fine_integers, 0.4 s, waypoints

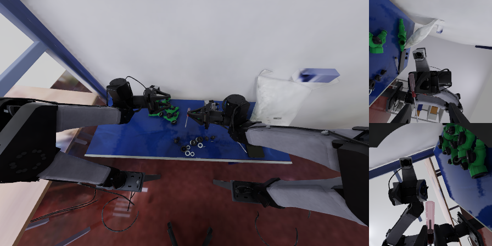R 296 3 159, 23 95 -21, -35 -12 -93, 10. L 337 107 191, 17 -98 -7, 25 -2 97, 48. Camera 49 4 562, 44 5 -90, 8 -100 -2
29597,266,15919,-17147,4868,567,980,33708,10678,19146,16037,3382,-558,4757

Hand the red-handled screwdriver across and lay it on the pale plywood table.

30932,2243,18998,-16070,4230,236,0,33301,9903,19009,15789,3045,-1219,4612
